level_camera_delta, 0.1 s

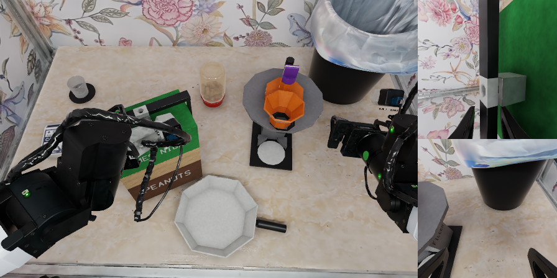R 313 553 360, 3 45 89, 99 10 -8, 95. L -168 438 304, -5 39 92, 16 91 -38, 32. Camera 710, -2 86 51, 100 2 0

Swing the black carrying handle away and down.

R500500500 L502501502500501500493
